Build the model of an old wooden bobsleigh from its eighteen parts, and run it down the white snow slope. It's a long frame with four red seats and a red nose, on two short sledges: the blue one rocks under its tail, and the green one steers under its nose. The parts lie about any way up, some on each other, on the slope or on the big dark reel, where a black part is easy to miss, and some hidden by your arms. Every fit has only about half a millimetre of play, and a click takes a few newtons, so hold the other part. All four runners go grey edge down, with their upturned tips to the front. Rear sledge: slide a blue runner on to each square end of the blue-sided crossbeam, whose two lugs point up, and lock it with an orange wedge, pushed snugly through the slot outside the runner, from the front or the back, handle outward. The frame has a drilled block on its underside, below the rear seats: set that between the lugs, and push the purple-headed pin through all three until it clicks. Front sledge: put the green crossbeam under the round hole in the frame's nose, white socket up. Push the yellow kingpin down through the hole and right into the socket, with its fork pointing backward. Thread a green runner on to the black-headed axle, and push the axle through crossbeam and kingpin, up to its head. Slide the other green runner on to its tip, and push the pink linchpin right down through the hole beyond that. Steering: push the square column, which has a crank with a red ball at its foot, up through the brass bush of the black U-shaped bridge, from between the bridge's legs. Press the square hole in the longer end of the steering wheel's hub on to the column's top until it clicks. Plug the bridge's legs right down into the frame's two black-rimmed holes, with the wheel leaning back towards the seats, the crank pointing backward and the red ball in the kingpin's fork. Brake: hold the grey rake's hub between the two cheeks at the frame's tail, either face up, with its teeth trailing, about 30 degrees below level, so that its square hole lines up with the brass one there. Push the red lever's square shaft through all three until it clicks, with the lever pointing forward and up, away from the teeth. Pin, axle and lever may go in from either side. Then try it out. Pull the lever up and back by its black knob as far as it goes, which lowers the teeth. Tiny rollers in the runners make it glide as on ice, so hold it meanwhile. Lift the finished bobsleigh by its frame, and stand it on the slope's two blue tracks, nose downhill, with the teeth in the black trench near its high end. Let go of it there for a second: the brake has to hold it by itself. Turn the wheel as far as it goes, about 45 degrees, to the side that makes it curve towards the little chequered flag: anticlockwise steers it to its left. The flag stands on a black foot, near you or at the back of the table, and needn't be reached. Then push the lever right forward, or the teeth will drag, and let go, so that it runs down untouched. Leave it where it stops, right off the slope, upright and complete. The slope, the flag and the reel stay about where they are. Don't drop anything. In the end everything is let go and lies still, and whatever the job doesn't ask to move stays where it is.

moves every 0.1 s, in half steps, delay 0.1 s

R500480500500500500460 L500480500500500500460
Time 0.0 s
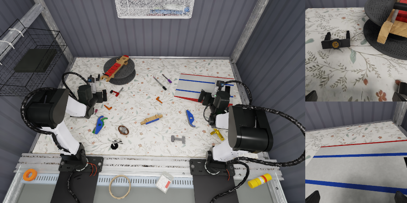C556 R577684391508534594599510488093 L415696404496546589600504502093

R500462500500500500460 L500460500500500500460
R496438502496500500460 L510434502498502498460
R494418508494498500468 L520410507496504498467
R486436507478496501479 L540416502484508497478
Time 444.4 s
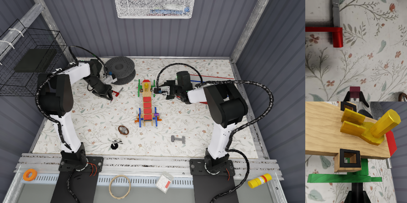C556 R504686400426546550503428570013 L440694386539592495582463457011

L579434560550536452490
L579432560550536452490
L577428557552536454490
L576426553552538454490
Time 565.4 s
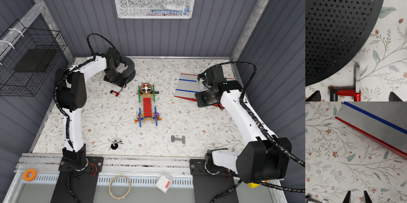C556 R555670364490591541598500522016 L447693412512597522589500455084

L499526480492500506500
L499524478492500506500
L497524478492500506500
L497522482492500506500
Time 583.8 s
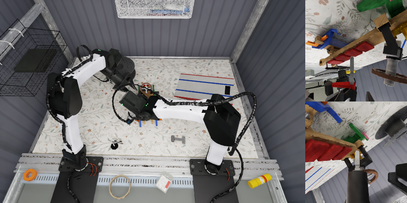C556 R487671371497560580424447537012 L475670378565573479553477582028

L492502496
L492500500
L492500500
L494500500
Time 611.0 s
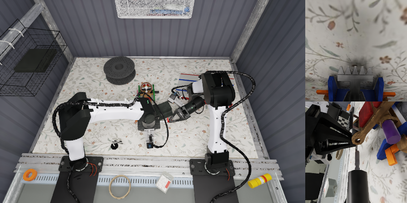C556 R518692348416525452497587550013 L493695343499597524400501492011

L504506496
L504506496
L502506496
L502506498
L502506498
L502506498
L502504498
hold
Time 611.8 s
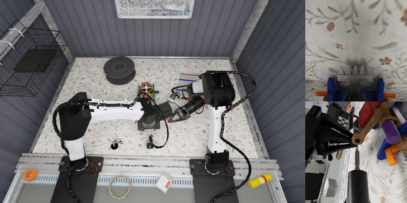C556 R518692348416525452497587550013 L493695343499597524400501493011

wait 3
R514502507
R525502513
R525502511
R510504510500496500490
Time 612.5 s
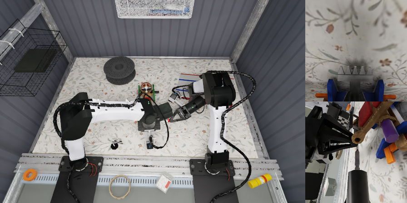C556 R520692349416525452497586550013 L493696343499597524400500493011

R494504500498494500490
R484506501498494500490
R482508501500494500490
R478506501
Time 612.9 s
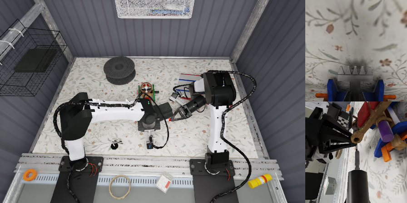C556 R520692350416525452497586550013 L493696343499597524400500493011

R478506501
R478506505
R482506507
R486504511
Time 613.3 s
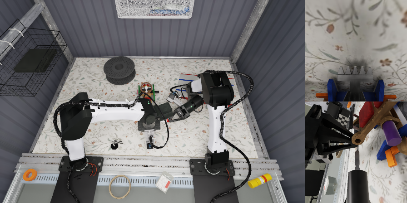C556 R518692349418526449496587550013 L493696343499597524400500493011

R490504510
R490502510
R490502510
R490502508
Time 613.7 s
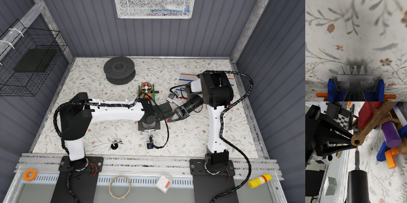C556 R517692349418526449496587550013 L493696343499597524400500493011

R492502508
R494504506
R498504504
hold
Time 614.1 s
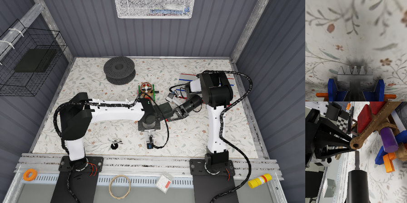C556 R516693350417525450496586550013 L493696343499597524400500493011

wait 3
R500496498498500502490
R498494498
R494494496
R492494496
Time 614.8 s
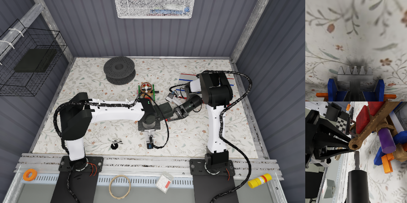C556 R516693350417525451496586550013 L493696343499597524400500493011

R490496494
R492496496
R494496498
R498498500
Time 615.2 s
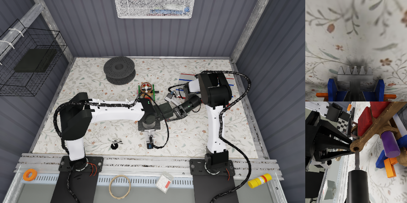C556 R515692350417524450495587550013 L493696343499597524400500493011

R498498500
hold
hold
hold
hold
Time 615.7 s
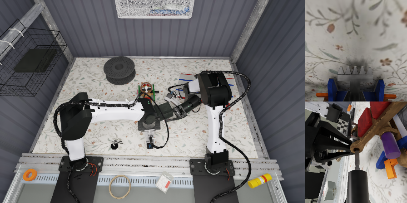C556 R514692350417524450496587549013 L493696343499597524400500493011

hold
hold
hold
hold
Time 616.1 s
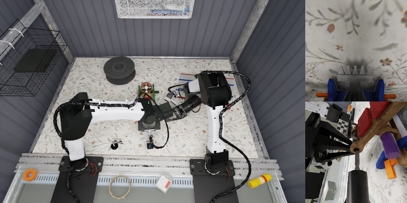C556 R514692350417524450496587549013 L493696343499597524400500493011

hold
hold
hold
R500498498
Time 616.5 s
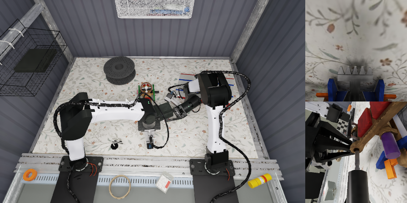C556 R514692350417524450496587549013 L493696343499597524400500493011

R500496498
R498496498
R498496498
R496496498
R496496498
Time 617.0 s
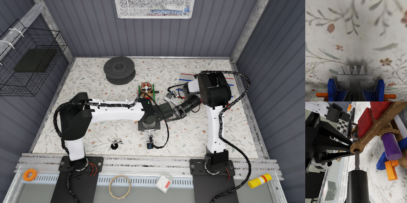C556 R514692350417524450495587549013 L493696343499597524400500493011

R496496500
R494496500
R494496500
R494496500
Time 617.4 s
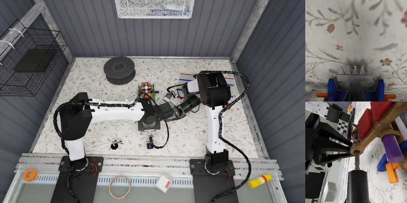C556 R513692349417524450495587549013 L493696343499597524400500493011

R498498500
hold
hold
hold
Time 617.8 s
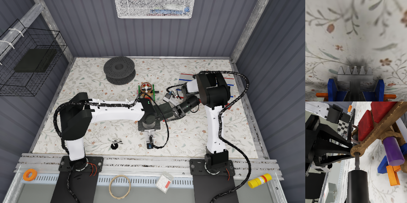C556 R512692349417523450495587548013 L493696343499597524400500493011

hold
hold
hold
hold
hold
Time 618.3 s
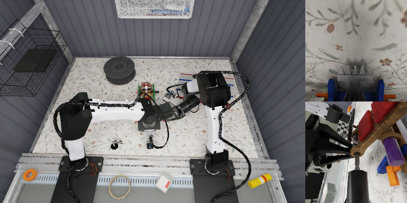C556 R512692350417524450495587550013 L493696343499597524400500493011

hold
L498500504
L496500506
L496500506
L498500506
L498500504
L498500504
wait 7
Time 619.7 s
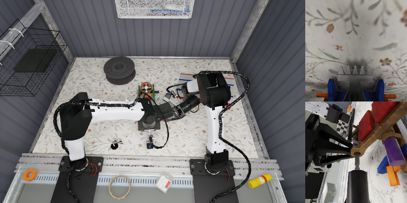C556 R512692349417524450495587550013 L493696343499597524400500493011

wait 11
R494500498
R488500499
R486500501
R482500501
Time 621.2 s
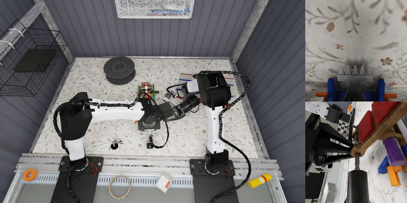C556 R512692349417524450496587549013 L493696343499597524400501493011

R480500501
R482502503
R484502505
R486502505
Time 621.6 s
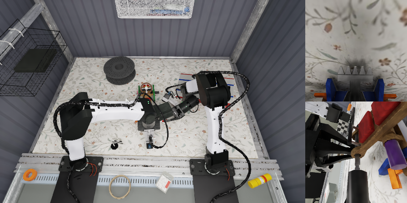C556 R511692349417525449497588548013 L493696343498597524400500493011

R486502505504502506490
R486502505504502506490
R486502505504502506490
R486502505 L504498502
R490500506 L506498502
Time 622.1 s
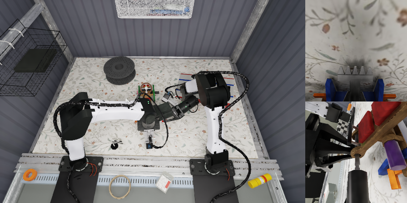C556 R511692348418525449496587549013 L492696343497597524400499493011

R492500506 L508498502
R494500504 L510498502
R494500504 L510498502
R496498504 L512498501
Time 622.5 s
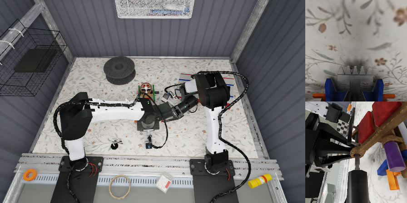C556 R510692349417525449495587550013 L491696343496597524400498493011

R496498504 L512498501
L512498501
L510498502
L510498502
L510498502
R504498504 L510498502
R510498506 L510498502
R512498505 L510498502
R516498505 L510498502
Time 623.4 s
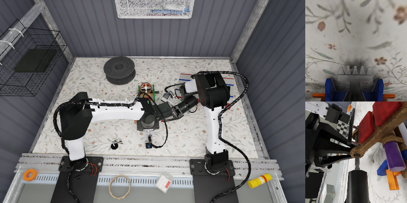C556 R510692349417525450495586550013 L491696343496597524400498492011

R518498503 L508498500
R518498503 L504498500
R516500503
R514500501
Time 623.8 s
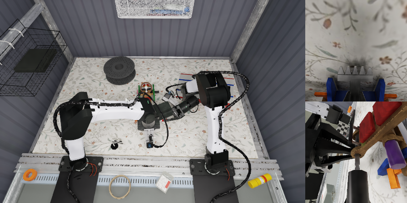C556 R511692349416524451495586550013 L493696344498597525400500492011

R512500501 L498500496
R512500501 L498500496
R512500499 L498500496
R512500499 L498500496
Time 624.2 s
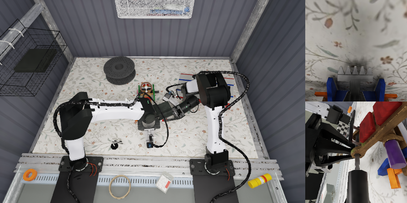C556 R511692350416523451494586551013 L493696344499597525400501492011

R510500500 L496500496
R508500500 L496500496
R506500498 L494500494
R506502498 L492500496
